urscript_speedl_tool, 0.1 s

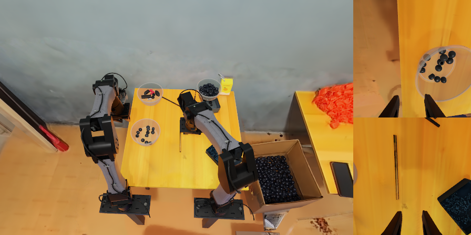R 68 855 488, 1 96 27, 100 -1 -2, 29. L -243 873 555, 15 99 4, 99 -15 0, 35. Camera 1000, 0 84 54, 100 0 0

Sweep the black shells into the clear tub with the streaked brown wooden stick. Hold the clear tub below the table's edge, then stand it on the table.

speedl(in_tool([0.000, 0.000, 0.000, 0.00, 0.00, 0.00]), a=5) # right
rq_move(172) # right
speedl(in_tool([0.005, -0.035, -0.095, 0.01, 0.03, -0.02]), a=5) # left
rq_move(157) # left
